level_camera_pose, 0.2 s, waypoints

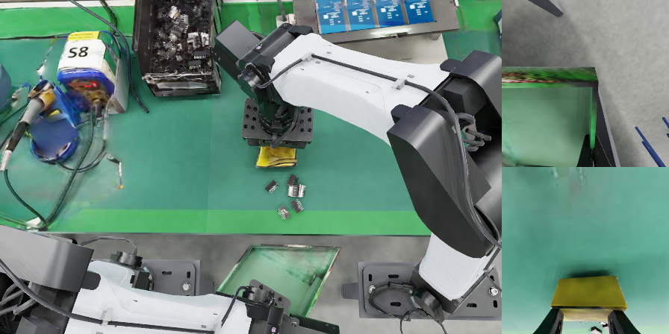R 6 674 239, -1 100 -4, 100 0 -9, 42. L -34 718 -43, -2 100 0, -50 -1 -87, 3. Camera 712, -6 96 28, 100 6 0
R501668310499600496600500491042 L492679239498600500450499413003

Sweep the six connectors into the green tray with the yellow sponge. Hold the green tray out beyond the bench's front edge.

R500668309499600496599500490037 L492681242500600502451502413000
